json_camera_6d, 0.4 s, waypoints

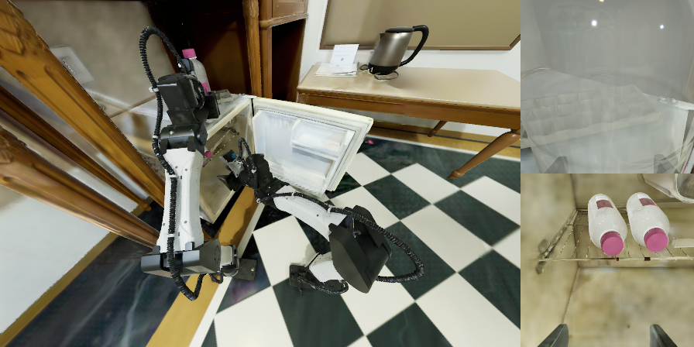R -145 -3 583, -86 -19 47, 46 -68 57, 55. L -187 -249 479, -10 -72 68, 99 -11 4, 59. Camera 722, -6 -66 -75
{"right": {"position": [-0.145, -0.003, 0.583], "rotation": [-0.208, -0.710, -0.673, 0.459, -0.678, 0.574], "gripper": 0.055}, "left": {"position": [-0.187, -0.249, 0.479], "rotation": [-0.048, -0.684, -0.728, 0.993, -0.108, 0.037], "gripper": 0.059}}

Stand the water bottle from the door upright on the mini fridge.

{"right": {"position": [-0.151, -0.015, 0.592], "rotation": [-0.198, -0.705, -0.681, 0.430, -0.687, 0.586], "gripper": 0.055}, "left": {"position": [-0.194, -0.256, 0.501], "rotation": [-0.059, -0.672, -0.738, 0.990, -0.136, 0.045], "gripper": 0.017}}
